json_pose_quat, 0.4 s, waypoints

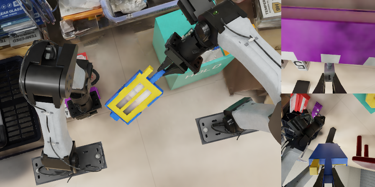R 174 -68 341, -21 67 -72, -76 -57 -31, 14. L 150 183 35, -28 2 -96, 15 -99 -6, 14. Camera -8 36 1157, 16 -4 -99, -23 -97 0
{"right": {"position": [0.174, -0.068, 0.341], "rotation": [0.287, -0.853, 0.361, 0.243], "gripper": 0.014}, "left": {"position": [0.150, 0.183, 0.035], "rotation": [0.019, -0.987, -0.078, 0.138], "gripper": 0.014}}

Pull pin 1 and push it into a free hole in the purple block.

{"right": {"gripper": 0.000}, "left": {"position": [0.159, 0.184, 0.034], "rotation": [0.006, -0.990, -0.061, 0.125], "gripper": 0.010}}
